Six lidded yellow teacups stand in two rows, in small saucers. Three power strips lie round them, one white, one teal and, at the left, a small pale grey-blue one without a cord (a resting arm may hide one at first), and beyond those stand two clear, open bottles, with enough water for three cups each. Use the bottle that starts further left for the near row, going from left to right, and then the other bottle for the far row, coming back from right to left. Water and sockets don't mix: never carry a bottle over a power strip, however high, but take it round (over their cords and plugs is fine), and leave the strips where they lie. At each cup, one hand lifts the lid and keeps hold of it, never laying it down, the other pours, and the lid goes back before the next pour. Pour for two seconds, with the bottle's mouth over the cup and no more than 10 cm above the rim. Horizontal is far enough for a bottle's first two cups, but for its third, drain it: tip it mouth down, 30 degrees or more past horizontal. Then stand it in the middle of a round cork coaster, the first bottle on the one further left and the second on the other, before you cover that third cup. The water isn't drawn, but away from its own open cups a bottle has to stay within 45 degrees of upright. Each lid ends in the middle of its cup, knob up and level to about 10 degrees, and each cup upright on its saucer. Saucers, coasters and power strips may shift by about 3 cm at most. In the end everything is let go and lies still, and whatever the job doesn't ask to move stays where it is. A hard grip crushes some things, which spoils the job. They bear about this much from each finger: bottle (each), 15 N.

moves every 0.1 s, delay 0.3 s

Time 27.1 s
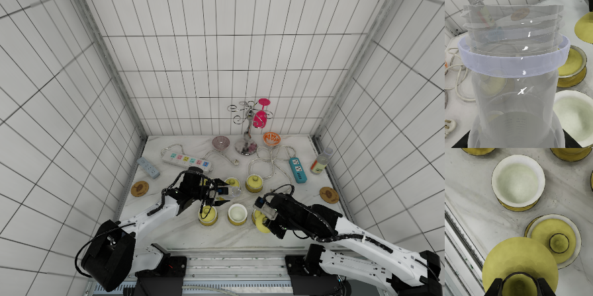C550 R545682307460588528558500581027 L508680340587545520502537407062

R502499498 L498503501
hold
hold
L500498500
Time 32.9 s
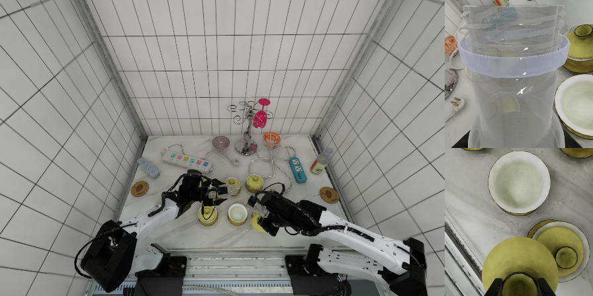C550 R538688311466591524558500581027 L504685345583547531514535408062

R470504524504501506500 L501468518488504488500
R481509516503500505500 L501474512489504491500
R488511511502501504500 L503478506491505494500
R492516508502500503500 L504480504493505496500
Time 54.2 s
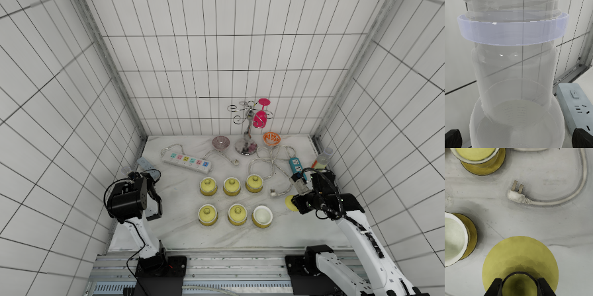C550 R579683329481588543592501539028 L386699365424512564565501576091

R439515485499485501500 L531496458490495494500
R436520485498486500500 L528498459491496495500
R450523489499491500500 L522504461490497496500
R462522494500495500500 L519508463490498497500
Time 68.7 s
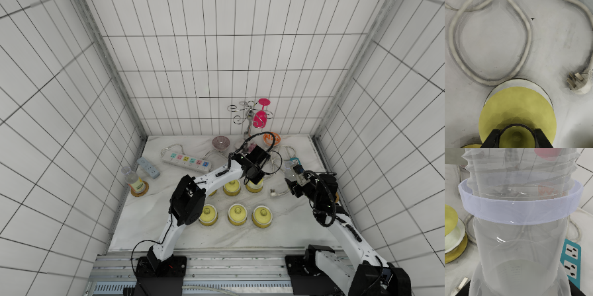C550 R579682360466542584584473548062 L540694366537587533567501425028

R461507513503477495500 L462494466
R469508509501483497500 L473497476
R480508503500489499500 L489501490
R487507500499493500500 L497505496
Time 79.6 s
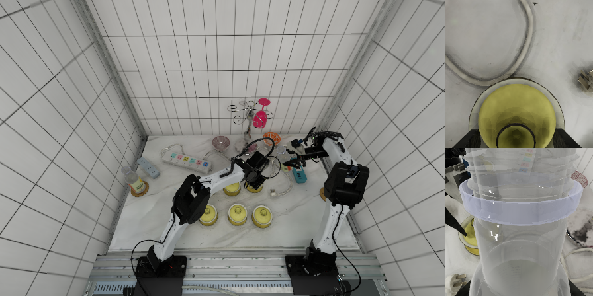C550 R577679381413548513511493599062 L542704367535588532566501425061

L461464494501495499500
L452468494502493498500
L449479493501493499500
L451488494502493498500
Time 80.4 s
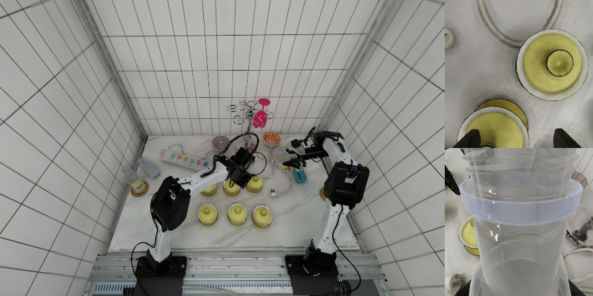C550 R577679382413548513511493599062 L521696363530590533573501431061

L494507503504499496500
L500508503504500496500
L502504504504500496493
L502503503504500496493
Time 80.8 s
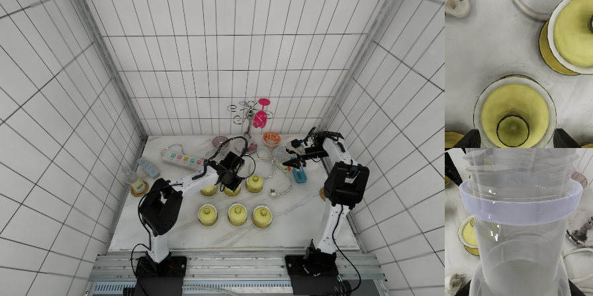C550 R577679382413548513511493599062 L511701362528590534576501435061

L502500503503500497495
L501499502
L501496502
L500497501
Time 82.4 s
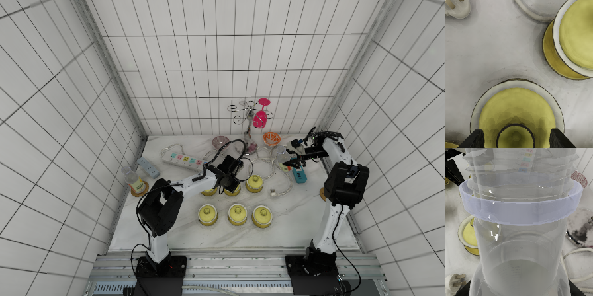C550 R577679382413548513511493599062 L512704363531588537577501436055

R491500507504500499500 L500500500500500500467
R481499509508499498500 L500500500500500500483
R471498510510498498500 L500500500500500500494
R460494508512497499500 L500498500500500500494
R454486509515497499500 L500496500500500500494
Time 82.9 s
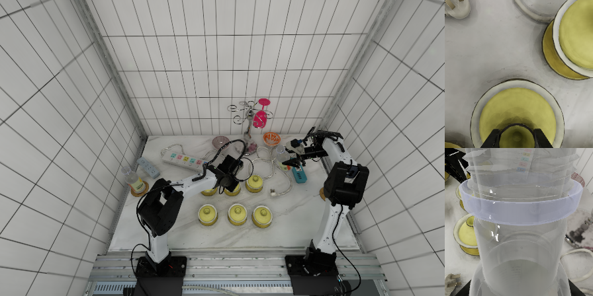C550 R577679383413548514511491599062 L512704363531588537576500436028

R449482508517497500500 L499485500500500500504
R446481509517497502500 L499475500
R444483507517496503500 L493464492
R443485506517496504500 L488456486
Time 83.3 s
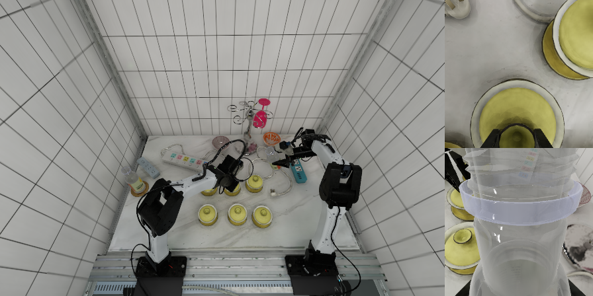C550 R563681385413548514505482598062 L511704363531588537576500436028

R444486503516496505500 L472461467
R445486500515496506500 L460469453
R451488497513496506500 L450484441497500503500
R456491494510496506500 L449493440496500504500
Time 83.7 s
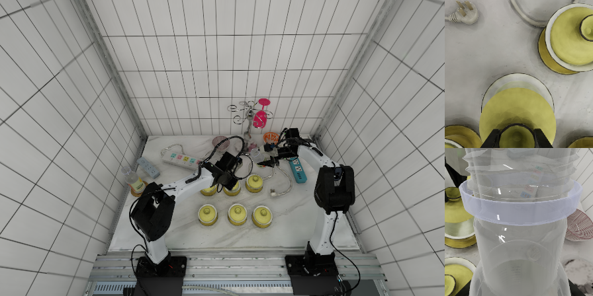C550 R544681384411544512498471596062 L509694360532587538576500436028

R468493493507497504500 L459499452496500504500
R477494492505498503500 L469503463496500504500
R488493496504500502500 L483506479496500503500
R495493499503501502500 L491509489496500503500
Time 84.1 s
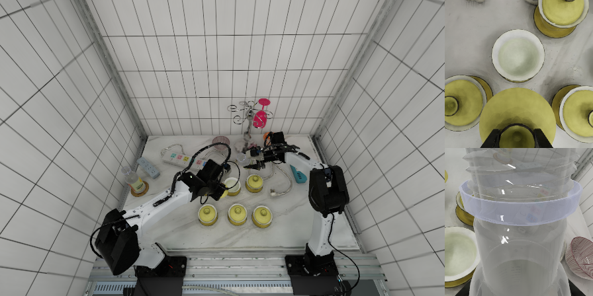C550 R527683381408539507492464593062 L495685343533586540576500436028

R498491501504502501500 L496509495497500503500
R499491501504501501500 L498508497497500503500
R499492500503501501500 L498507497497500502500
R499492500503501501500 L498507498498500502500
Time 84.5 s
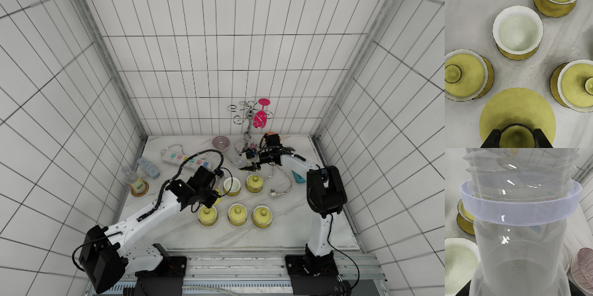C550 R523684380407537505491464593062 L489684337532586539576500436028

R499492499503501501500 L499506498
R499492500503501500500 L499505499
R499493500 L499504499
R500496501 L500503500
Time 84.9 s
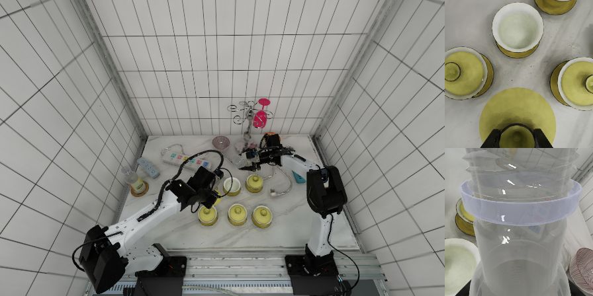C550 R523683380407537506492463593062 L489684336532587538576500436028

hold
R501502501
hold
hold
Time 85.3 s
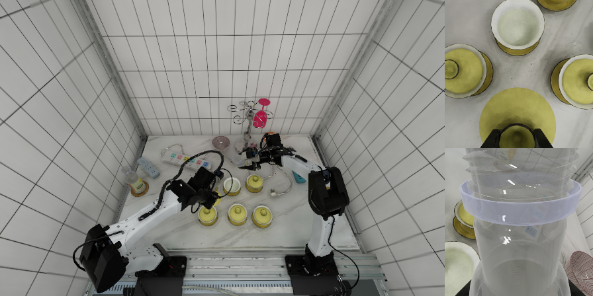C550 R523681380407536507492461592062 L489685336531588537576500436028

hold
R499506500504500497500
R499510500509499495500
R499518500517499488500
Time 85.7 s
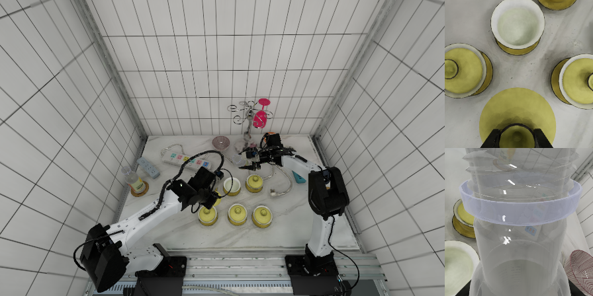C550 R523681380407537508492460592062 L489686336531588537576500436028

R500522499525499482500
R504522502532500475500
R508520506537501471500
R512515513539501468500
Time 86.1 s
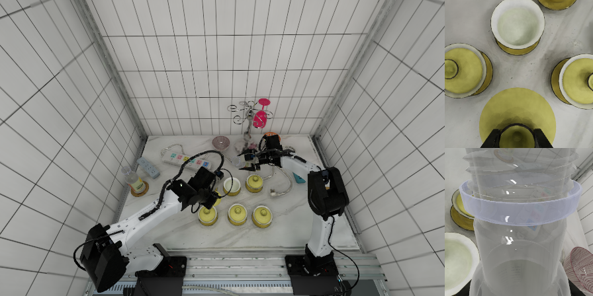C550 R523685380410542511489455588062 L489686336531588537576500436028

R515513517539502466500
R515509518538502466500
R515506517536502466500
R513503516532501469500
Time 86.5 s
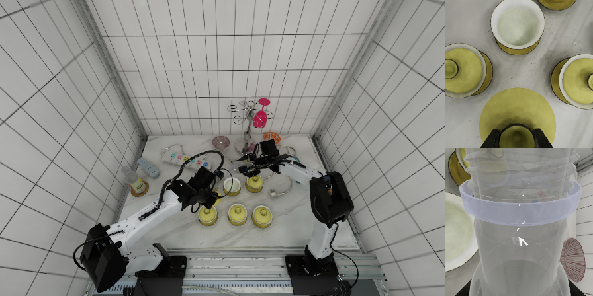C550 R523690379424559526474435571062 L489686336531588537576500436028

R512500515529501472500
R510499512523500478500
R507498509518500484500
R504497508512500490500
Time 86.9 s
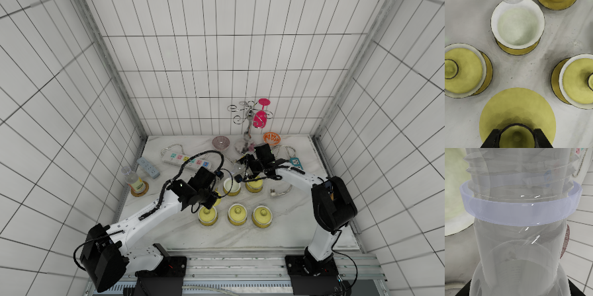C550 R525692381443568546452427549062 L489686336531588537576500436028

R502496506508500495500
R502496505505500498500
R501496504504500499500
R501496504504499499500
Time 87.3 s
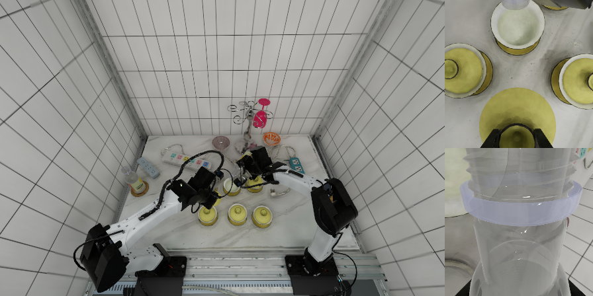C550 R527693381453570554441430539062 L489686336531588537576500436028

R501496504504499499500
R501496504504499499500
R501496504504500500500
R501497503503500500500
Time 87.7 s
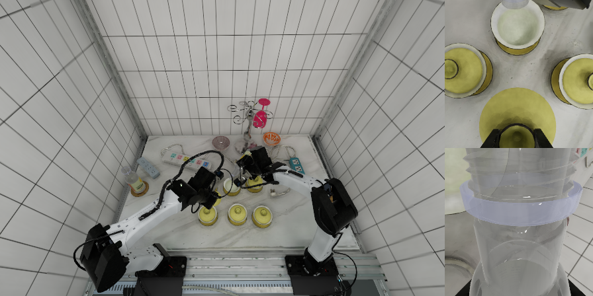C550 R527692382454570555440430538062 L489686336531588537576500436028

R501497503
R500498502
R500499502
hold
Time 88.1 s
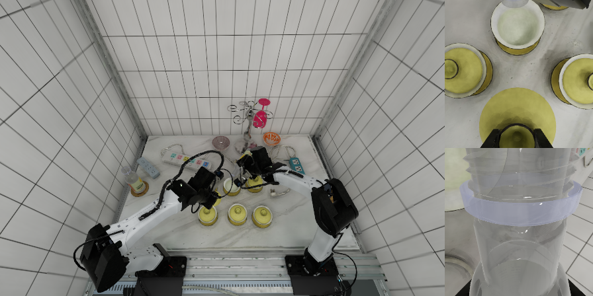C550 R527692382454568556439429536062 L489686336531588537576500436028

hold
hold
hold
hold
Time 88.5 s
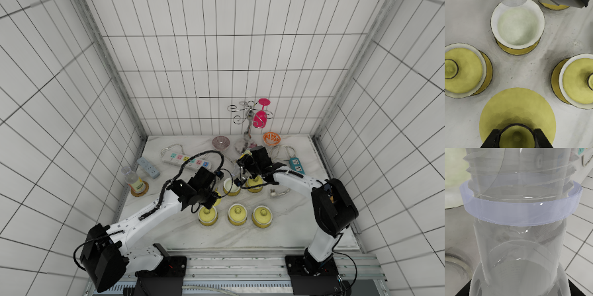C550 R527692383454568557439429535062 L489686336531588537576500436028

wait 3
R496500496494499506500
R492501492488498511500
R488500489480498520500
R486498488474498526500
R485496488468499531500
R484497486463498534500
R483495482459499535500
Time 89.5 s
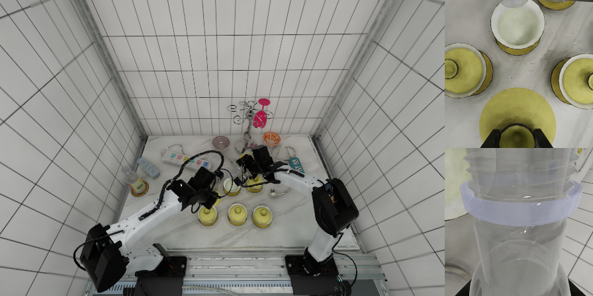C550 R525690381446567551446426541062 L489686336531588537576500436028

R483491479458499535500
R489481478458500535500 L505501507
R495473480459500535500 L510502513
R513467488464503533500 L525504530
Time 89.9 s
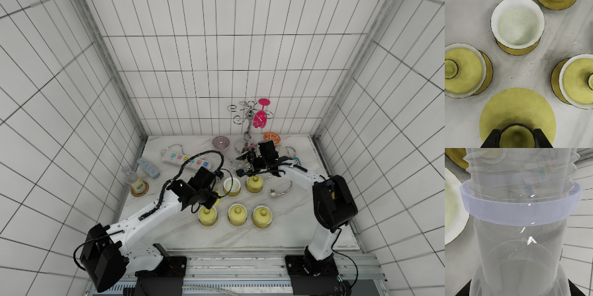C550 R523687381427559535471427562062 L489686336531588537576500436028

R528462494469505530500 L538501545
R540461496475508526500 L550500559503500497500
R546459495481510523500 L554501563504500497500
R539463492487510517500 L544504553504500497500
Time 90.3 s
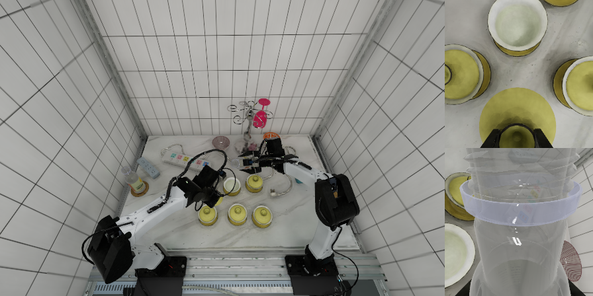C550 R525680378413543523495446584062 L492689340528590534576500435028

R532469492492510513500 L534505541503500497500
R521478491495510508500 L519509524503500498500
R514485490498511505500 L512511515
R507491490500511502500 L507514509
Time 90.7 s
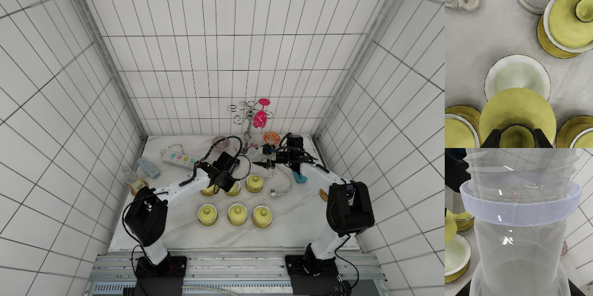C550 R541669379410529532518459589062 L507693358529589535576500435028

R504494493502511500500 L504518506
R500497495503510499500 L502521503
R495500495504509498500 L502520502
R491503493503507498500 L502514503
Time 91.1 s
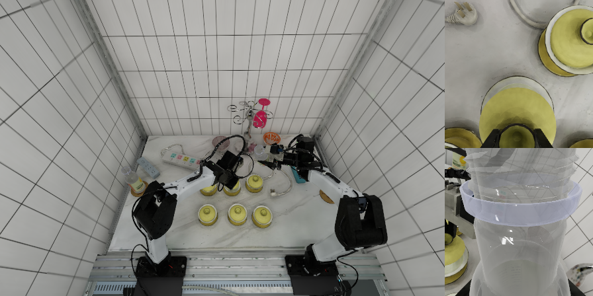C550 R546663376413525542530459586062 L511697362531588537576500436028

R490503494503506498500 L502511503
R491504495501504499500 L502508503
R492504495500502499500 L501508502
R495505497 L501507501
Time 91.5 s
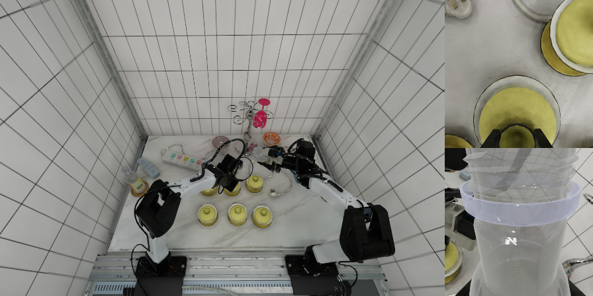C550 R545662374417525550535454582062 L511702362531588537576500436028

R496504497 L500506501
R497504497 L500506500
R497504497 L500506500
R497504497 L500506500
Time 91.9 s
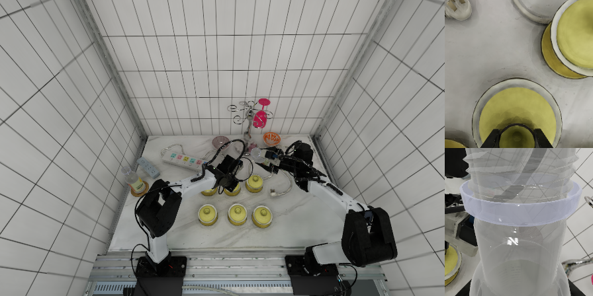C550 R543662373419525553536451579062 L511703362531587538576500436028

R497504497 L499505500
R498504497 L499503500
R499502498
hold
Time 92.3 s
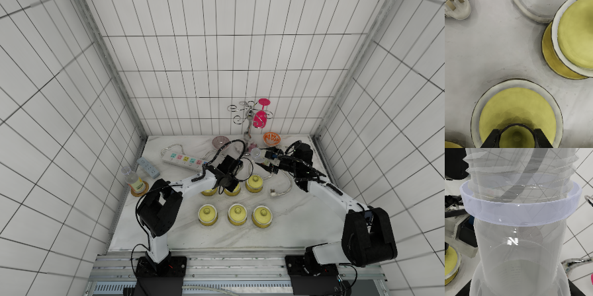C550 R543663373419526553536451579062 L512704362531587537576500436028

hold
hold
hold
hold
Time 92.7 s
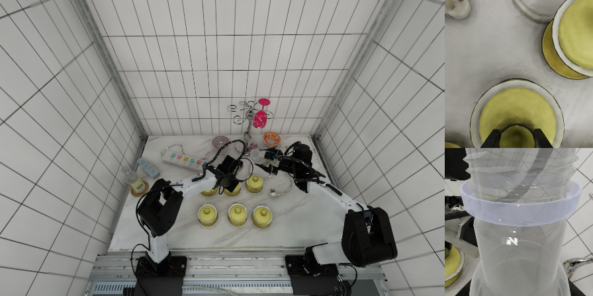C550 R542663372419526552537453580062 L512704363531587537576500435028

hold
L499501500499500500519
L499501500499500500519
L500500499499500500513
hold
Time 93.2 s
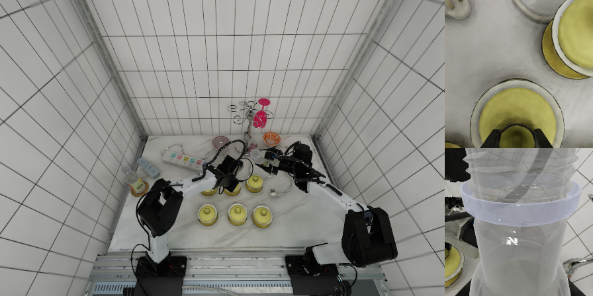C550 R542663372419526552537453580062 L511704363531587537576500435030

hold
hold
L501494499500500500517
L501489499500500500517
L498478500500499500509
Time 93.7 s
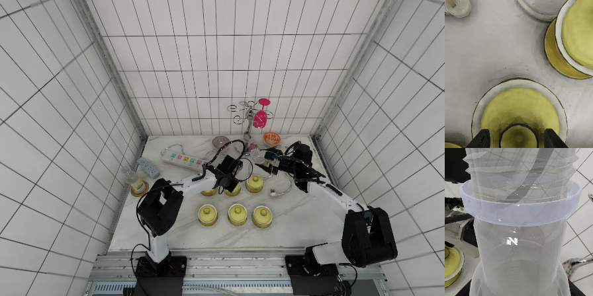C550 R542663372419526552537453580062 L511705363531588537576501436045

L496468502
L487462503502496499500
L476460502502494498500
L462463502502491498500
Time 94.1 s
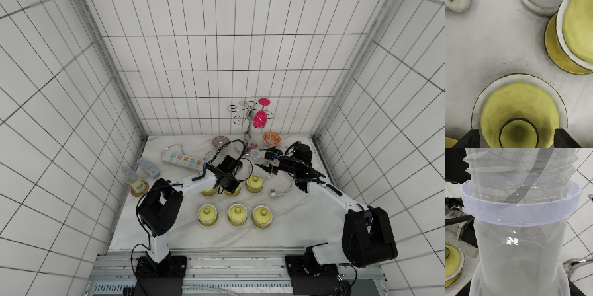C550 R542663372419526552537453580062 L510704362529589535576501436061

L455469502502489498500
L450482499501488499500
L450493497500488500500
L455499497500489500500
